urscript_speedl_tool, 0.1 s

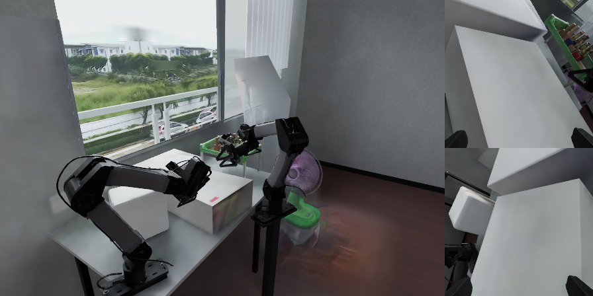R -11 502 1118, -88 43 -22, 18 71 68, 82. L -123 501 903, -7 39 92, 71 -62 32, 91. Camera 705, 0 36 93, 100 0 0

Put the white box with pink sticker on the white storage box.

speedl(in_tool([-0.012, 0.012, -0.008, -0.02, 0.03, 0.04]), a=5) # right
rq_move(24) # right
speedl(in_tool([-0.007, 0.005, 0.010, -0.05, 0.01, 0.07]), a=5) # left
rq_move(1) # left
